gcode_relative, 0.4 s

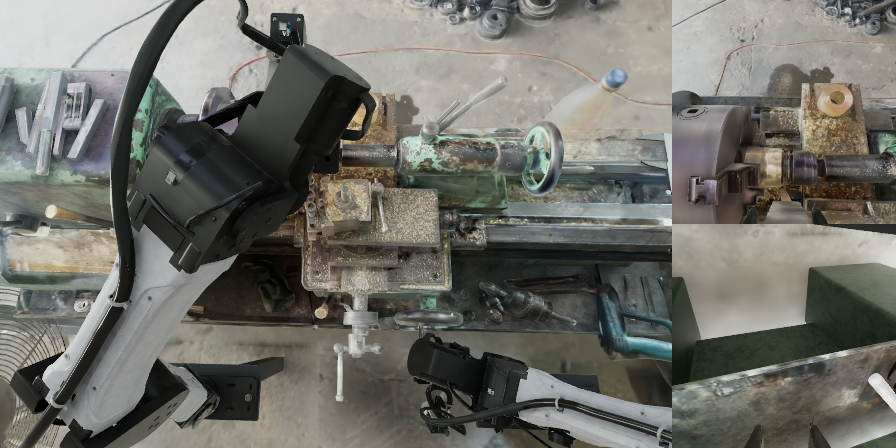R 81 -98 905, 16 29 -94, 1 96 30, 21. L 354 111 1301, 72 0 -69, -1 -100 -1, 23. Camera 102 52 1722, 28 2 -96, 2 -100 -2

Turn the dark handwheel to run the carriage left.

T1 G91 G1 X0.0 Y-24.3 Z4.5 A-11.5 B0.2 C0.1 S20.1
T2 G91 G1 X0.0 Y0.0 Z0.0 A0.0 B0.0 C0.0 S0.0
